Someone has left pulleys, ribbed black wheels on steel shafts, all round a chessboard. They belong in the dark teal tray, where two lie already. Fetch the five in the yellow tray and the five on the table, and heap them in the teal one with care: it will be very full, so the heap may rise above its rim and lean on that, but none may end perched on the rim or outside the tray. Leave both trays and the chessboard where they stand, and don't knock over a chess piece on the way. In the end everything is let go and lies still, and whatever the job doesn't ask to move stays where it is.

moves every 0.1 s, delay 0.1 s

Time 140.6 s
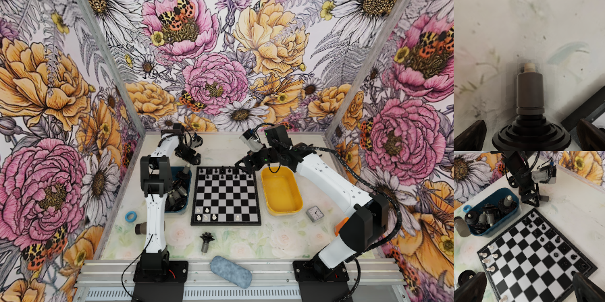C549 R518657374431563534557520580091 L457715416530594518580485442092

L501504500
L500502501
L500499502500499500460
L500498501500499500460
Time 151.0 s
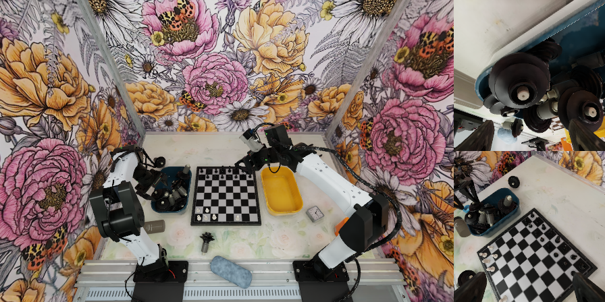C549 R518657374431563534557520580091 L431691355530595496548488587076

L491481539507504514500
L497491523504504512500
L495495525506504514512
L490495532510504518512
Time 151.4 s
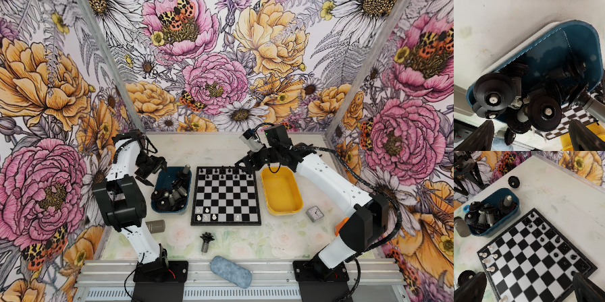C549 R518657374431563534557520580091 L429685367520598501553488584079

L488496543513505522506
L488496550516505524500
L486500553517504525500
L484502554517503526500
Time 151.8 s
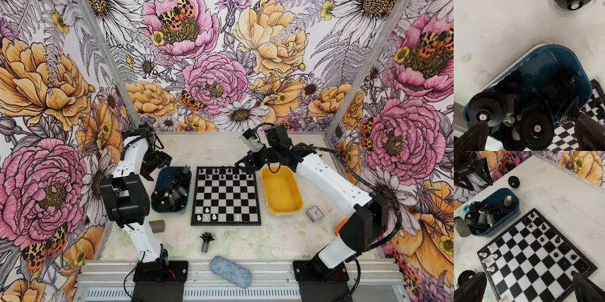C549 R518657374431563534557520580092 L428686376503600507560492580088

L482506556518502527500
L483508554518501527500
L485504543515500521500
L486504537512499516500
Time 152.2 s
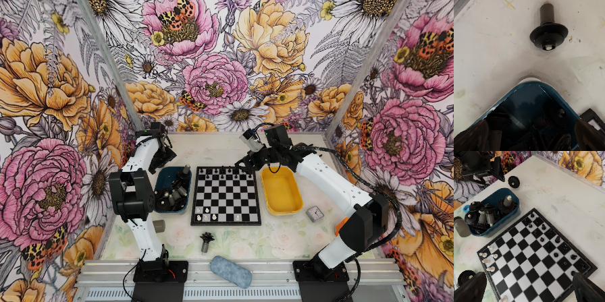C549 R518657374431563534557520580092 L425691388481597518565498576088

L487503534511498512500
L489504531509498509500
L492502529509499508500
L494497527509500507500
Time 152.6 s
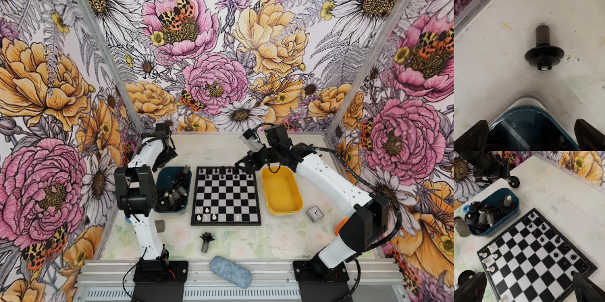C549 R518657374431563534557520580092 L422696394472594521564502576088

L495493526510500506500
L496491525509500506500
L496492525509500505500
L496493524508500505500
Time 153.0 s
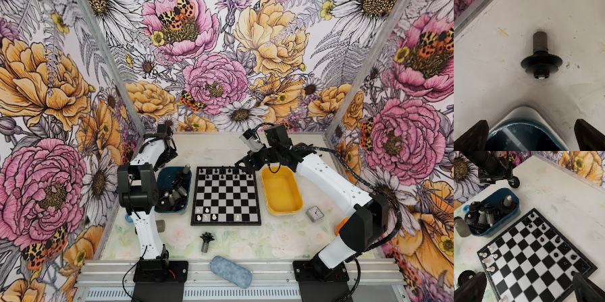C549 R518657374431563534557520580092 L421698397469593522564503577088

L496493523508500505500
L497491520508500505500
L498489518508500504500
L498487516507500504500
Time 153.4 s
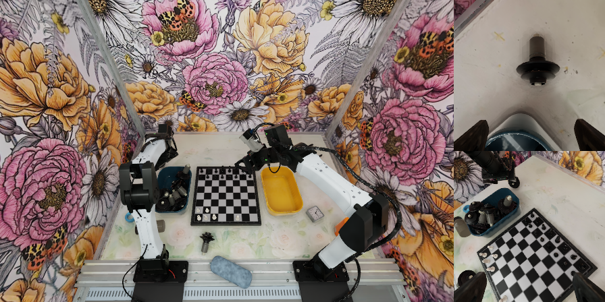C549 R518657374431563534557520580092 L421700399468592523564503577088

L498488515507500504500
L498488515507500504500
L498489514506500503500
L499490513506500503500
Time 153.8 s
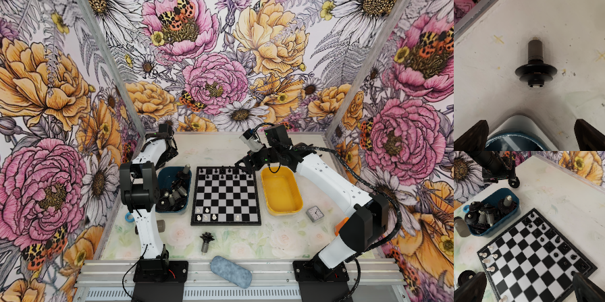C549 R518657374431563534557520580092 L421698401466591525564502577088

L499493509504500502500
L499497504
hold
hold
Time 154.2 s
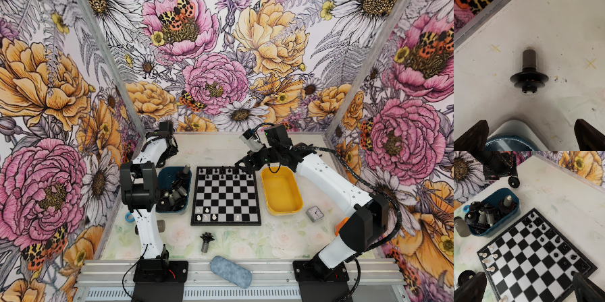C549 R518657374431563534557520580092 L420697403465589529564501577088

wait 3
L493511504
L486521509
L480532513
L477538515
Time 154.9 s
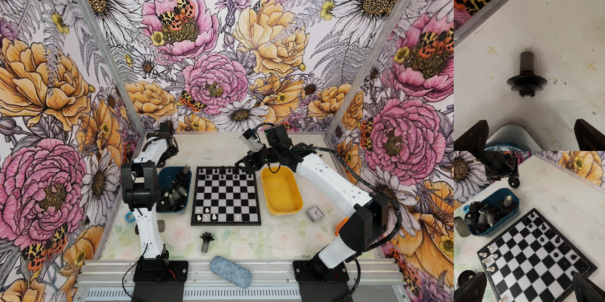C549 R518657374431563534557520580092 L419702405464589528564501577088

L478532513501502499500
L483527512502502499500
L488524512502501499500
L492523508
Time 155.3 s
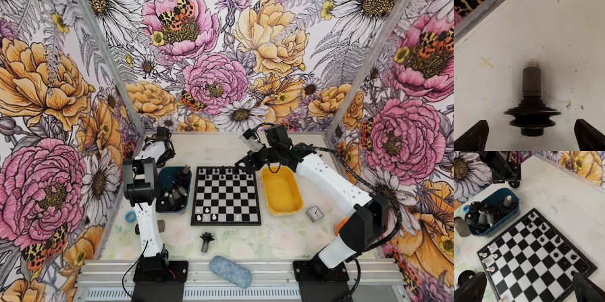C549 R518657374431563534557520580092 L413710409463588528563502577088

L494522504
L495512502
L496504501
L497502500
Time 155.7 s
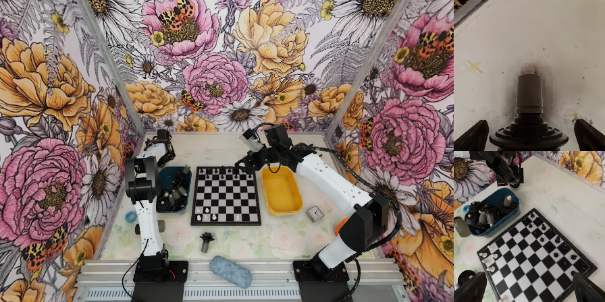C549 R518657374431563534557520580092 L412715410463588528563502577088

L498503499
L498503498
L498503498
L499503497
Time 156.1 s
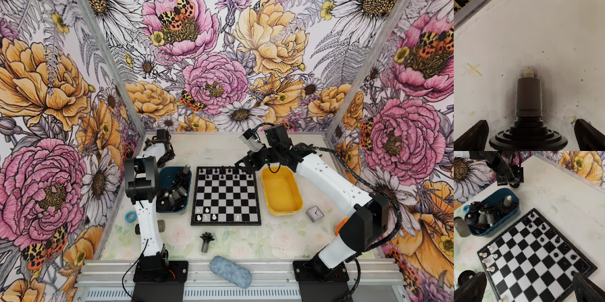C549 R518657374431563534557520580092 L411715411463588529563501577088

L501503497
L502502497499501499460
L502501498500500499460
L501499499500500500460
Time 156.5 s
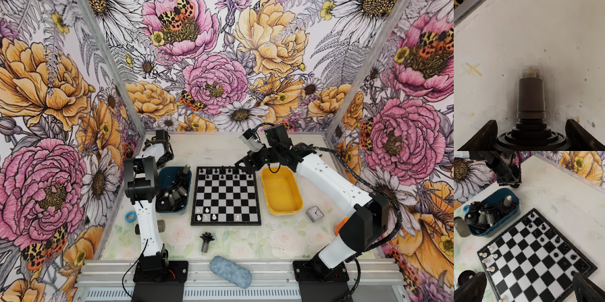C549 R518657374431563534557520580092 L411716410464589529564501577065

L501499499500500500460
L501499500500500500460
L501499499500500500460
L503492499
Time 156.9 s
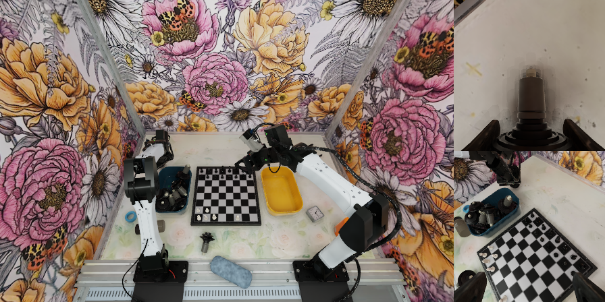C549 R518657374431563534557520580092 L411716410464589529564501577065

L504485498
L506473496500501500490
L507462494
L508447491
L509432493503501500490
L507436499505501501490
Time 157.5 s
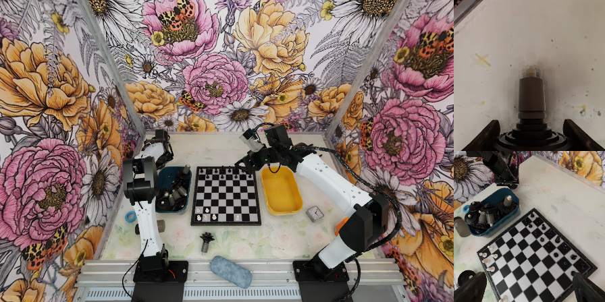C549 R518657374431563534557520580092 L412713407466591524564504577065

L506449502506501501490
L504466502505500501490
L503479501
L503480502503500501490
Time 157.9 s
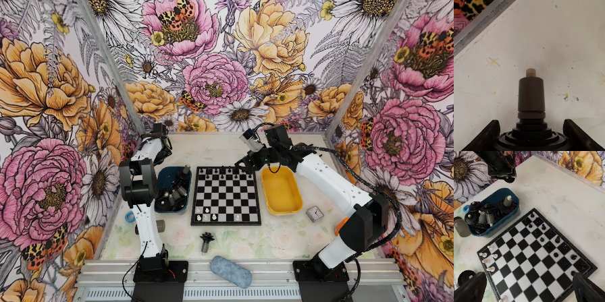C549 R518657374431563534557520580092 L413703407466590527565502576065

L503480503503500501490
L502480504504500502490
L501480505505500502490
L499485504504499501490
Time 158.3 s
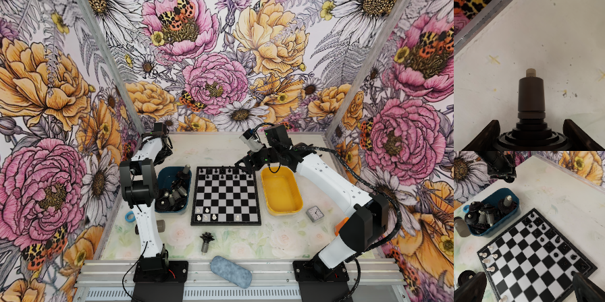C549 R518657374431563534557520580092 L414702406467590527566502575065

L497491503
L497499501
L497504499
L497505498
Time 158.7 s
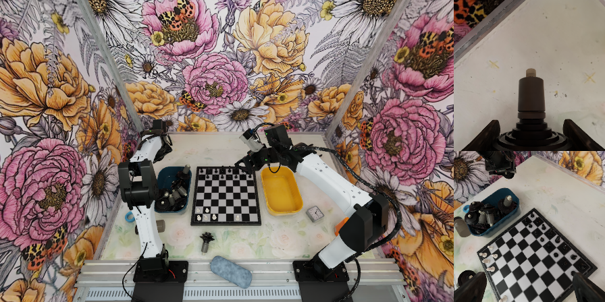C549 R518657374431563534557520580092 L414697408466589531566499576065

L497505498
L498505499
L498505499
L499505499
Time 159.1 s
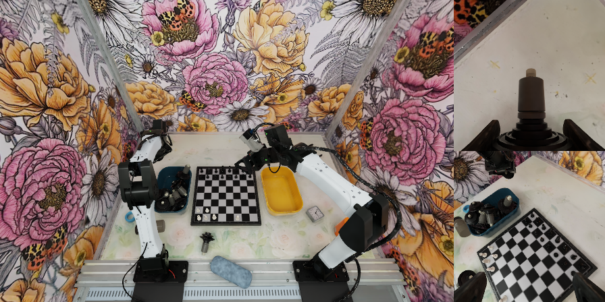C549 R518657374431563534557520580092 L414697408466589530565499576065

L499505499
L500505499
L500505499
L500504499
L500504499
L500504499
L501504499
L501504499
L507493492498501498490
L513481484498502495490
L514473475496501488490
L514465470495499480490
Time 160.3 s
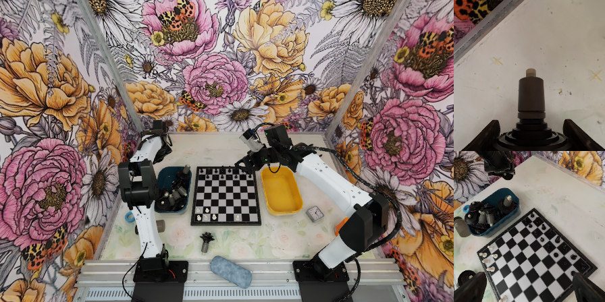C549 R518657374431563534557520580092 L415698405467590527565501576065

L518460469495498475490
L520460470495497472490
L524468466493497471490
L530476463491497470490
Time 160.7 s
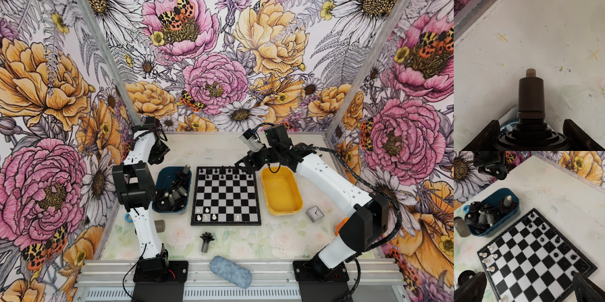C549 R518657374431563534557520580092 L418691397487597519562493578065

L533482462490497470490
L534484463489496470490
L533486464489494470490
L532489465488493471490
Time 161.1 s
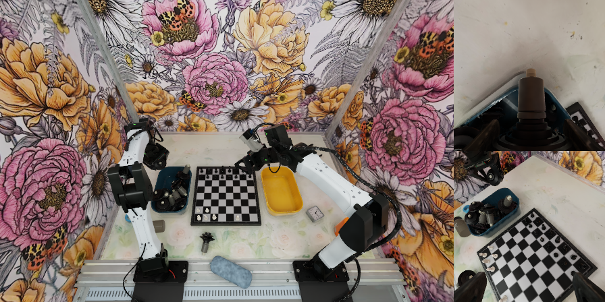C549 R518657374431563534557520580092 L424691388508599508556489582065

L530502468490494475490
L528514470491496478490
L526520473492497482490
L520509486497497486490
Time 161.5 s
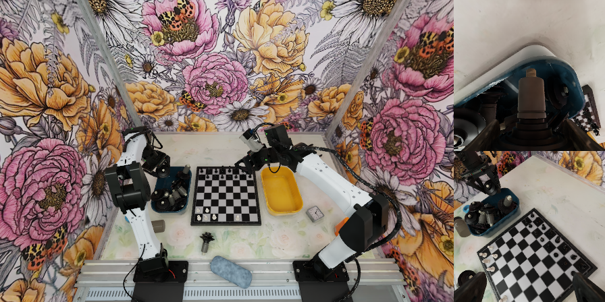C549 R518657374431563534557520580092 L430698378528596494550491586065

L516503496502498490490
L513500500504498492490
L513502498503499493490
L512500498503499493490
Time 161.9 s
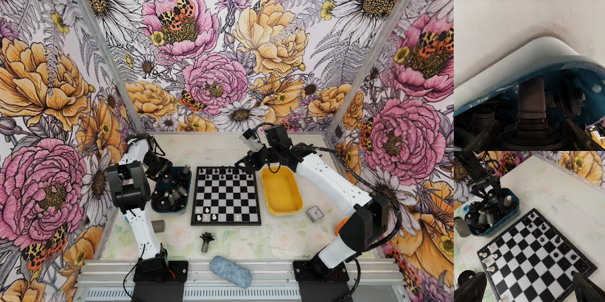C549 R518657374431563534557520580092 L432703377530595494549490587065

L512497499503499493490
L512495499503499493490
L512492499502500494490
L512493498502500494490
